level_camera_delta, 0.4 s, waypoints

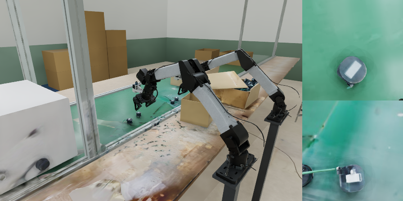R 216 441 1331, -53 80 28, 47 0 89, 76. L -56 442 1053, -31 87 38, 77 -1 64, 75. Camera 513, 0 36 93, 100 0 0

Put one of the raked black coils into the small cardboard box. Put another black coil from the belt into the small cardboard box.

R478553509499500498499 L482547520499500499501
